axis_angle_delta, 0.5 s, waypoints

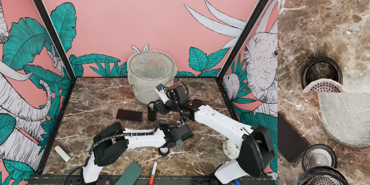R 358 -49 196, 58 43 -69, 59 -81 0, 51. L 219 -133 85, 48 -32 -82, -54 -84 1, 43. Camera -141 64 890, 64 0 -77, 1 -100 0

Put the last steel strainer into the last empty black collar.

right position: 0.0 0.0 0.0; rotation: -0.04 0.79 0.61 0.3; gripper: 0.9
left position: 0.0 0.2 -0.2; rotation: 0.41 0.19 0.89 1.1; gripper: 0.0
